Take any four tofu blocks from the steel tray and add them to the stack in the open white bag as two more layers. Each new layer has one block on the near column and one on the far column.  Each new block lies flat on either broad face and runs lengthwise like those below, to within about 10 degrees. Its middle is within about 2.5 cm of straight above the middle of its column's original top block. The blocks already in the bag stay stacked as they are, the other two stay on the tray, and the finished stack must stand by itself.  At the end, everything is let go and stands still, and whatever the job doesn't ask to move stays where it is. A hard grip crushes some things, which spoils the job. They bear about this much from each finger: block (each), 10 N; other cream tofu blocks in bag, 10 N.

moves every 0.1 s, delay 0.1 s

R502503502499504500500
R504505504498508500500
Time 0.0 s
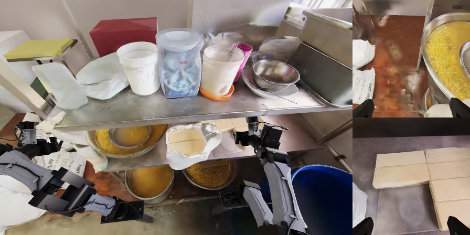C550 R586657358492556583600501509092 L353635338493555584600498510092

R506510508497515500500
R509513511497520500500
R512515515498525500500
R517513517500530499500
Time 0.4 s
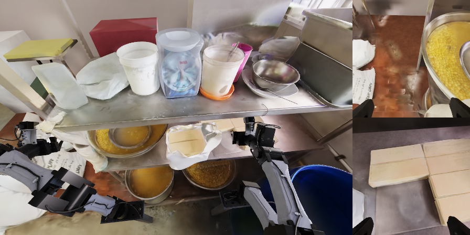C550 R586662359501562578600501498092 L353635338493555584600498510092

R517512520502533499500
R517513520503535499500
R516513520505536499500
R515513520507537499500
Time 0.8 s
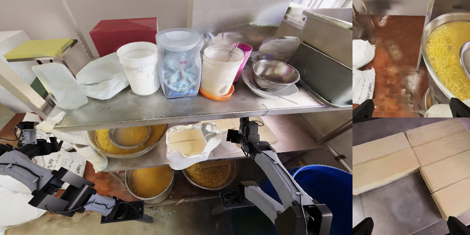C550 R586672364521568570596498473092 L353635338493555584600498510092

R514514520508537498460
R513514519509536498460
R512511519511536497460
R510506521514535496460
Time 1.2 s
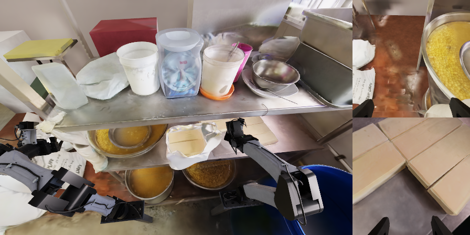C550 R588682368541570559586493449048 L353635338493555584600498510092

R509503521515534495463
R509502518515531494482
R509498513513526495500
R509498508511522494500
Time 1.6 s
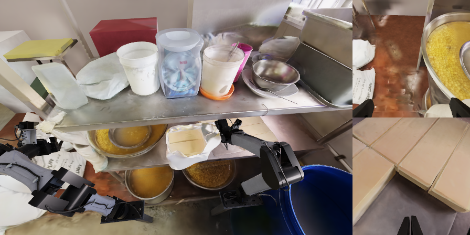C550 R589689374559564548566496425004 L353635338493555584600498510092

R509498504508518493500
R508500501505515493500
R507501498503513493500
R506498497502510493500
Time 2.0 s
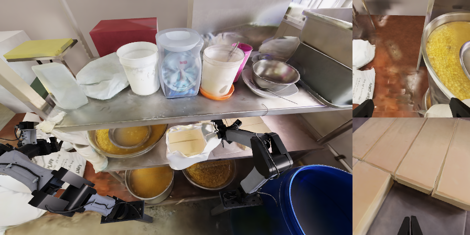C550 R590691376566561544555501416004 L353635338493555584600498510092

R505498498501509493500
R506499498500509492500
R506501498499509492500
R505500497499507492500
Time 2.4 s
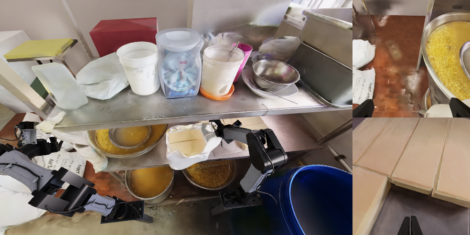C550 R590693377570559540548503412004 L353635338493555584600498510092

R504497495498505492500
R504494495498503493500
R503492496498502493500
R503493496498502493500
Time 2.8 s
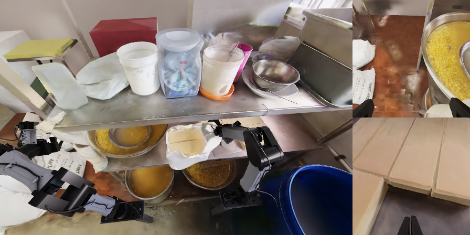C550 R591694377572558538544503410004 L353635338493555584600498510092

R503493496497502493500
R503495496497501494500
R503497496497501496500
R502499496498500497500
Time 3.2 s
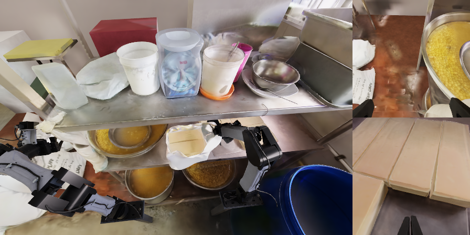C550 R591693377575555536543500410004 L353635338493555584600498510092

R501500498
hold
hold
hold
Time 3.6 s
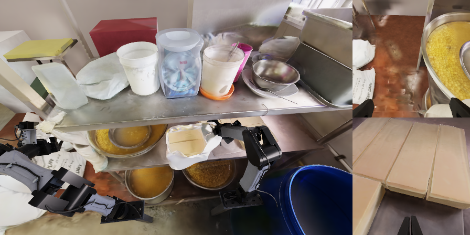C550 R592692376576554535543498410003 L353635338493555584600498510092

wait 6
R503514502
R507526504
R515534505
R522533507
R529519510504501502500
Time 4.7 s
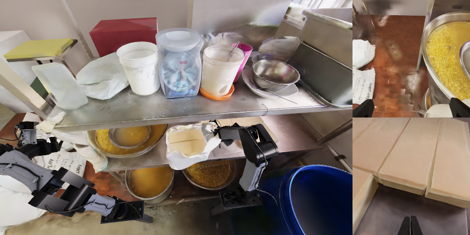C550 R594700375577554534544494410004 L353635338493555584600498510092

R530507513505500503500
R529500515505499503500
R529498515505498503500
R527496512505498503500
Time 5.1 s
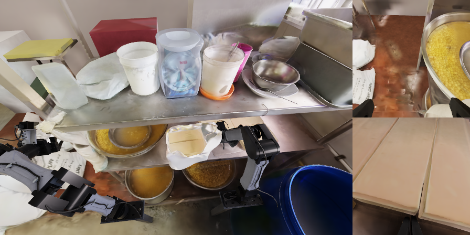C550 R605705376578554532542493409003 L353635338493555584600498510092

R527495510505498502500
R525492499506499502500
R522490490506500501500
R523489480505501501500
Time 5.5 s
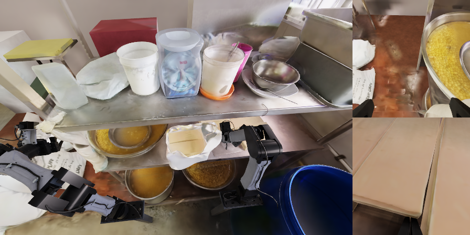C550 R608706377575556535546495411003 L353635338493555584600498510092

R526489475504503499500
R528490471503504498500
R526490473503504499500
R517489485504502499500
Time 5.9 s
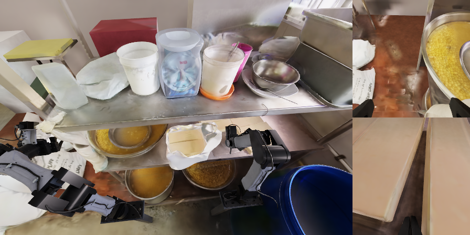C550 R614706368575556534545495411003 L353635338493555584600498510092

R511489494504501500500
R501488504504501500500
R495486509505501500500
R494473510505501501500
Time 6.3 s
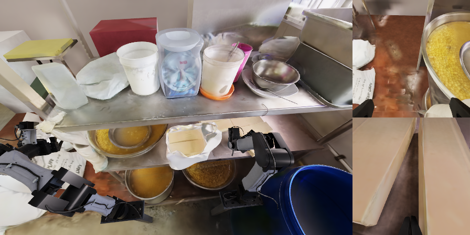C550 R616706366576556534544494411003 L353635338493555584600498510092

R494460511505502500500
R507454508507502499540
R519455504508503497540
R533467497506503496540
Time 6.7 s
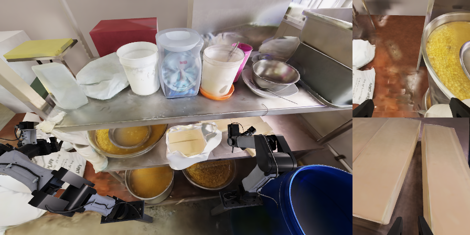C550 R615698369576555535545496411031 L353635338493555584600498510092

R543475494504504495540
R534480497505502496540
R529483502507499497521
R525485506509498498506
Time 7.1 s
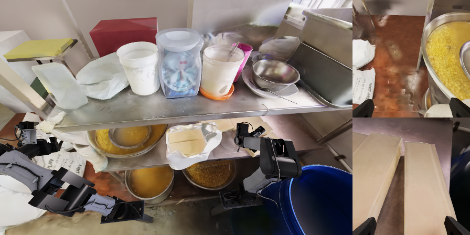C550 R626695365580553528538491408088 L353635338493555583600498510092

R525485507510498499500
R523486507510498499500
R518487509510497499500
R514489508509497500500
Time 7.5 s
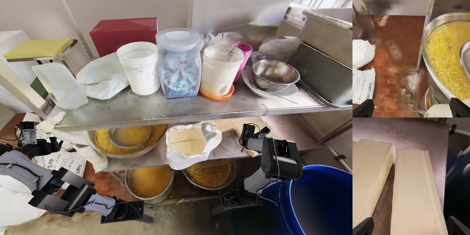C550 R633695363581552528537491408091 L353635338493555583600498510092

R512490508508498500500
R511492508508498500500
R511493507508498500500
R512494507508498501500
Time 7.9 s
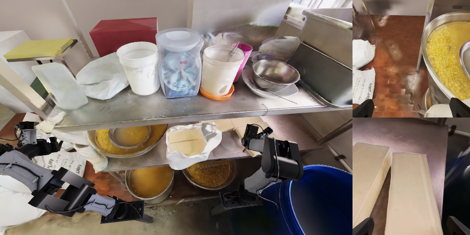C550 R636695363581551528537493407091 L353635338493555583600498510092

R511495506507498501500
R508495507507498501500
R505494509506498500500
R504494509506498500500
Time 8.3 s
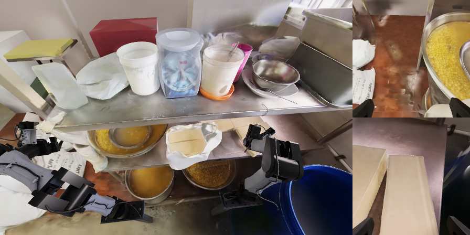C550 R638695362581552528536493407091 L353635338493555583600498510092

R504494509506498500500
R504493509507498500500
R504492509507498500500
R504493508506498499500
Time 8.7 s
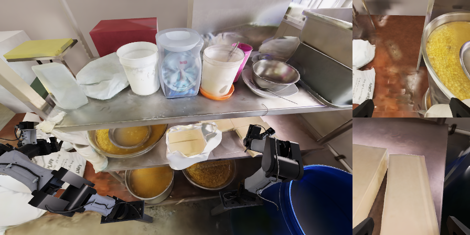C550 R638695363580552529537494407091 L353635338493555583600498510092

R502494506505499499500
R501496504503499499500
R501498501
hold
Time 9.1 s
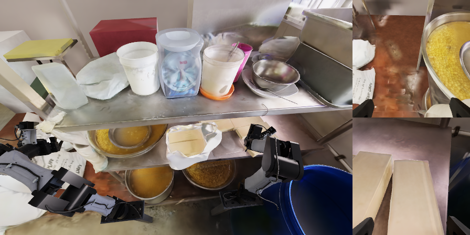C550 R639693365580550533538499408091 L353635338493555583600498510092

hold
hold
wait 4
R501499495500498500500
R502499491500496500500
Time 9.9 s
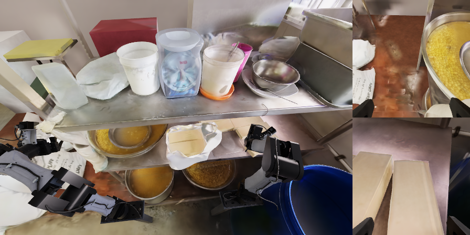C550 R639694365580550532538498408091 L353635338493555583600498510092

R502501492501496500500
R501497499503496499500
R500500506504497499500
R500506506504498499500
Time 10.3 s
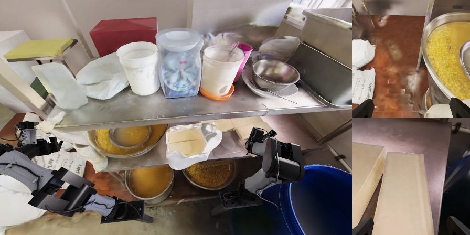C550 R639697361579552533541496409091 L353635338493555583600498510092

R500511506503499499500
R500517506
R500512505
R500505506502500499500
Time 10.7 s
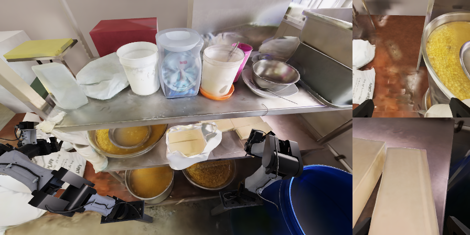C550 R640701362579551534541497409091 L353635338493555583600498510092

R499502505502500499495
R499502503501500500495
R499503502501501500495
R499503502500501501495
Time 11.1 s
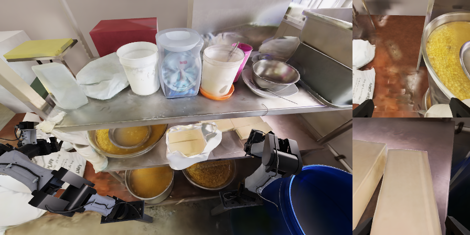C550 R640700362579550535541498409086 L353635338493555583600498510092

R498503502500500501495
R498503503501500501495
R498503502500500501495
R498502502500500501495
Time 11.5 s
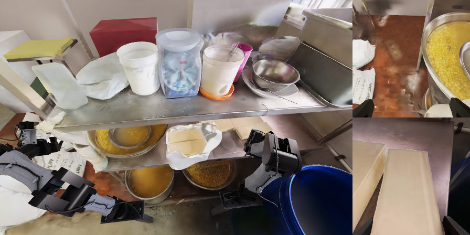C550 R640701362580549535541498409079 L353635338493555583600498510092

R498502501500500501495
R498503500499500501495
R498503500499500501495
R499503500499500501495
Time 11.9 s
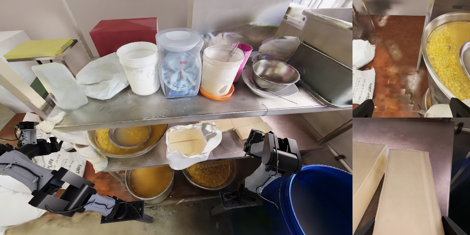C550 R640700363580549535541499409076 L353635338493555583600498510092

R499502500499500501508
R499497500
R499491500500500500500
R499480500500500498500
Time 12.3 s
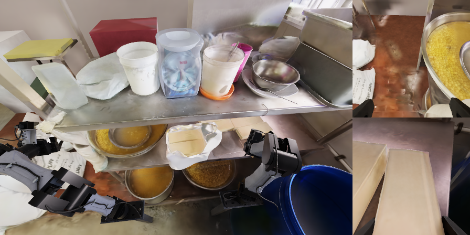C550 R640701363580549534540498409076 L353635338493555583600498510092

R499469500502500497500
R499458500503500495500
R501446501505500493500
R506446504508501491500
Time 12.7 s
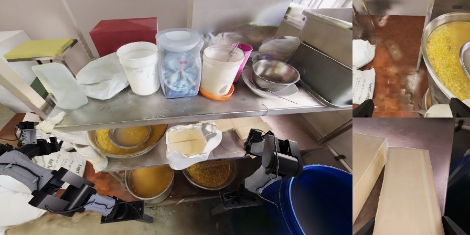C550 R637701360577555532543493410076 L353635338493555583600498510092

R510447508511502490500
R513448512513502489500
R513448514514503489500
R514447514515503488500
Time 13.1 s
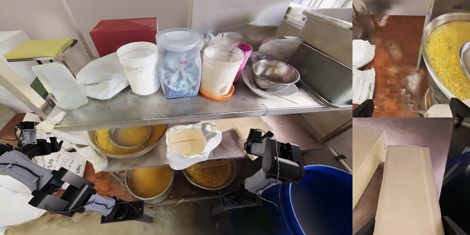C550 R636700359576557531543490410076 L353635338493555583600498510092

R514447514515503488500
R514449514515503488500
R513454513514503489500
R511464509511503491500
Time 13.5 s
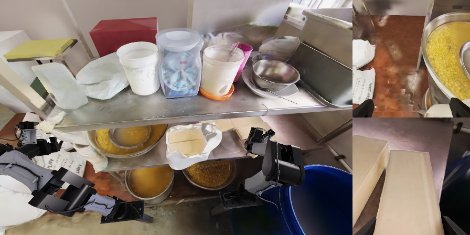C550 R638693361579552533543493410076 L353635338493555583600498510092

R508476506509502493500
R505486505507501496500
R503491504505501498500
R502494504504500499500
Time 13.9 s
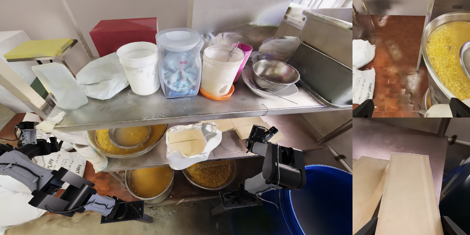C550 R639688362582546534541495409076 L353635338493555583600498510092

R501496503503500499500
R501497503503500500500
R501498502
hold
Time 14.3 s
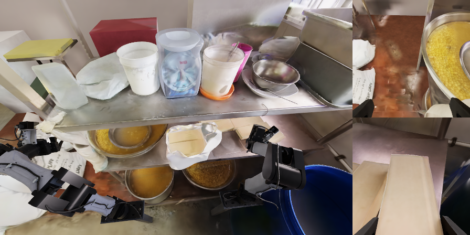C550 R640687363582545535541497409076 L353635338493555583600498510092

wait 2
R498496497501499500500
R496491494501497499500
R491485492501494499500
R486485490499491499500
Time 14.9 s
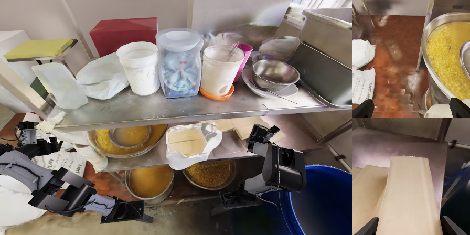C550 R640683363583542537541500409076 L353635338493555583600498510092

R478492489496487500500
R473500489492483501500
R467505492490479502500
R461506496489475502500
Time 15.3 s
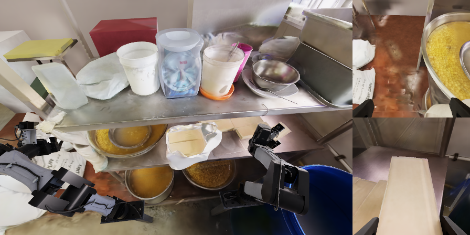C550 R636670359582533547549505413076 L353635338493555583600498510092

R456504500490472501500
R453503502491469500500
R450503503491468500500
R448503504491467500500
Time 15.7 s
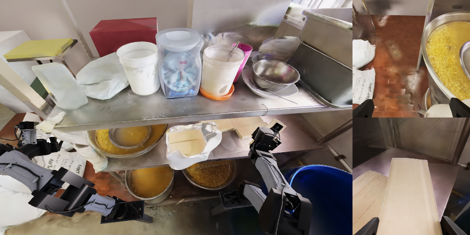C550 R626661357571529564566503425076 L353635338493555583600498510092

R444503506492465500500
R442503507493464500500
R441503507494465499500
R440501507495465499500
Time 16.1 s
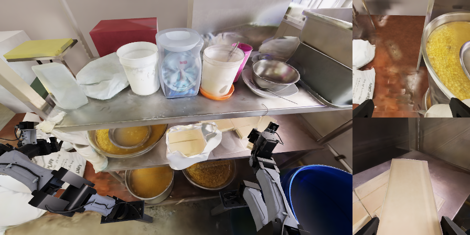C550 R613655356554526580583501444076 L353635338493555583600498510092

R451503507495471500500
R452500506496471500500
R450494505498471500500
R454491505500474500500
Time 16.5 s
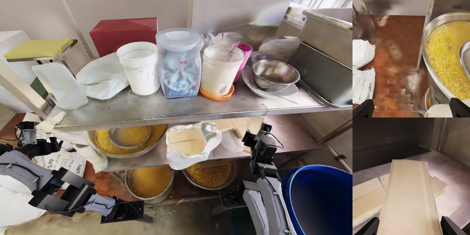C550 R603656355537528589593499462076 L353635338493555583600498510092

R449482504502471500500
R447477503504470500500
R453480503503474500500
R449480502504472500500
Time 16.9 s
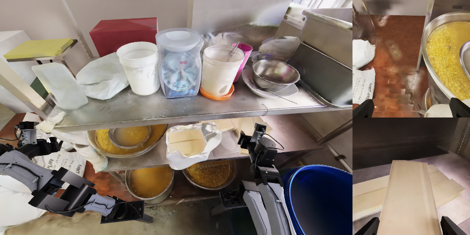C550 R593652354521527594598499478076 L353635338493555583600498510092

R446482500503470500500
R453486500502473500500
R449484498503471501500
R445483497503470501500
